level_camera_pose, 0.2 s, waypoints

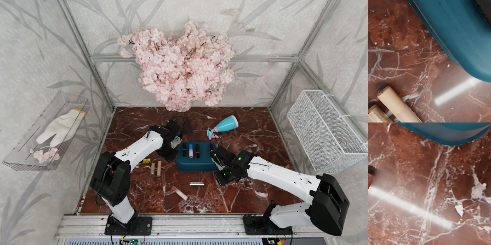R 177 786 300, -9 98 16, 90 1 43, 38. L -84 780 407, 3 99 11, 81 4 -58, 35. Camera 889, 0 77 63, 100 0 0
R544697325491598516590501543038 L479695352503599511581504442035

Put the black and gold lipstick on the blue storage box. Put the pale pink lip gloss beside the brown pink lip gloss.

R533697323492599511587502550038 L470696349513599505565495424040
